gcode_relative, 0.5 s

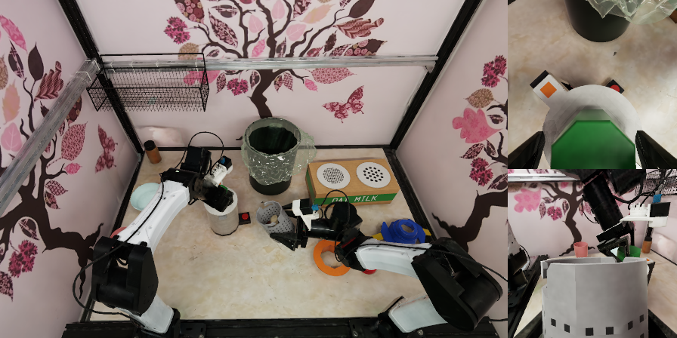R 247 0 222, 18 98 -2, 98 -18 -1, 76. L 375 172 182, 42 -31 -86, -60 -80 0, 88. Camera -132 62 905, 65 0 -76, -2 -100 -1

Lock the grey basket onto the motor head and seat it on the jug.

T1 G91 G1 X0.0 Y0.0 Z0.0 A0.0 B0.0 C0.0 S34.8
T2 G91 G1 X0.2 Y-2.4 Z-2.0 A0.0 B-0.2 C0.0 S27.7
